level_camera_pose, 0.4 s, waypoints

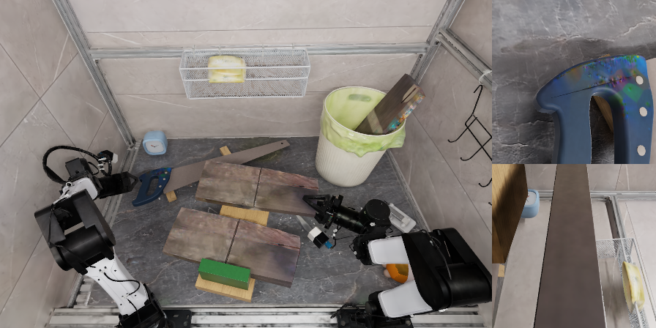R 167 679 422, -89 -4 46, 3 -100 -3, 19. L -432 760 561, 25 69 68, 94 -33 -1, 53. Camera 876, -1 77 64, 100 2 0
R542670356411496546503400497019 L392690390525569568594467499053

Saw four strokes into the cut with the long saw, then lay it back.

R542672357413499548502400502000 L395695386531573561591460502052
